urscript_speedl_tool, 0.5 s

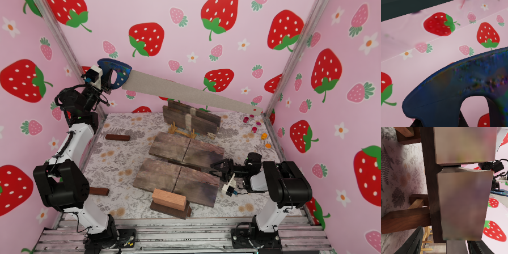R 104 733 377, -100 1 9, 0 -100 5, 57. L -326 353 618, 44 -45 78, 84 52 -18, 27. Camera 871, 0 75 66, 100 0 0

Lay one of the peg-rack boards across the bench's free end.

speedl(in_tool([0.002, 0.003, -0.014, 0.00, -0.08, 0.00]), a=5) # right
rq_move(119) # right
speedl(in_tool([0.000, 0.000, 0.000, 0.00, 0.00, 0.00]), a=5) # left
rq_move(255) # left
